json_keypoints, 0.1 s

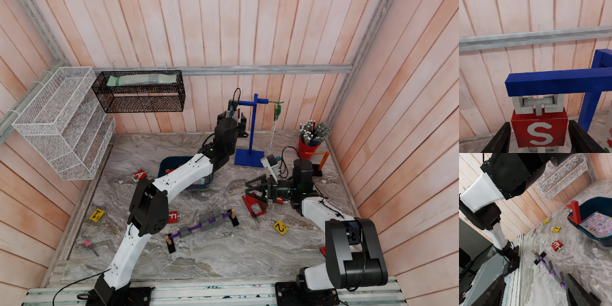R 285 -128 220, 8 100 -5, 78 -10 -62, 61. L 566 -88 303, 98 -17 -5, -17 -98 -3, 60. Camera -114 -51 893, 64 -2 -77, -3 -100 0
{"right": {"points": [275.8, -247.2, 226.8, 253.7, -123.9, 245.6, 317.1, -131.6, 195.3]}, "left": {"points": [448.2, -67.4, 308.3, 559.5, -126.9, 301.5, 573.1, -48.5, 304.1]}}

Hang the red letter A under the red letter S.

{"right": {"points": [275.9, -247.2, 226.9, 253.3, -123.9, 246.0, 317.3, -131.6, 195.3]}, "left": {"points": [448.1, -68.3, 314.3, 560.0, -127.4, 314.2, 573.0, -48.1, 314.6]}}
